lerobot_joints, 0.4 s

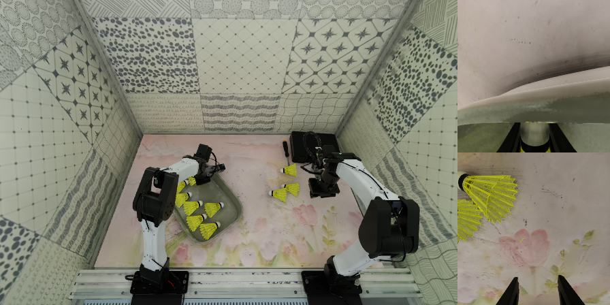R joints 0 93 72 -67 0 0, 292 -306 112, 2 -2 -100, 0 -100 2, 40. L joints -18 117 79 -30 -8 56, 444 190 23, 38 3 -93, -88 -30 -37, 27. Camera -106 62 878, 63 0 -77, 0 -100 0
{"right_j1.pos": 0.3, "right_j2.pos": 92.7, "right_j3.pos": 72.1, "right_j4.pos": -67.3, "right_j5.pos": 0.5, "right_j6.pos": 0.1, "right_grip.pos": 44, "left_j1.pos": -17.7, "left_j2.pos": 116.6, "left_j3.pos": 78.6, "left_j4.pos": -29.8, "left_j5.pos": -8.5, "left_j6.pos": 56.1, "left_grip.pos": 30}

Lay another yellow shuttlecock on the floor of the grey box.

{"right_j1.pos": 0.3, "right_j2.pos": 92.7, "right_j3.pos": 72.1, "right_j4.pos": -67.3, "right_j5.pos": 0.5, "right_j6.pos": 0.1, "right_grip.pos": 44, "left_j1.pos": -17.5, "left_j2.pos": 116.5, "left_j3.pos": 78.2, "left_j4.pos": -27.2, "left_j5.pos": -6.4, "left_j6.pos": 56.1, "left_grip.pos": 25}
